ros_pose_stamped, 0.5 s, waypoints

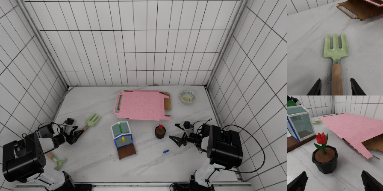R 298 -239 79, 49 85 -20, 86 -51 -5, 88. L 323 347 55, 75 -42 -52, -50 -87 -2, 47. Camera -130 -64 898, 66 1 -75, 0 -100 -1
right_pose: {position: {x: 0.2981, y: -0.2388, z: 0.0792}, orientation: {x: -0.681, y: -0.367, z: -0.540, w: 0.331}}
right_gripper: {position: 0.0880}
left_pose: {position: {x: 0.3229, y: 0.3465, z: 0.0546}, orientation: {x: 0.842, y: -0.228, z: 0.475, w: 0.119}}
left_gripper: {position: 0.0468}

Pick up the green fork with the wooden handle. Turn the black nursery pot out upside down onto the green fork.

right_pose: {position: {x: 0.2900, y: -0.2272, z: 0.0658}, orientation: {x: -0.638, y: -0.410, z: -0.545, w: 0.358}}
right_gripper: {position: 0.0875}
left_pose: {position: {x: 0.3238, y: 0.3449, z: 0.0585}, orientation: {x: 0.836, y: -0.231, z: 0.480, w: 0.130}}
left_gripper: {position: 0.0469}
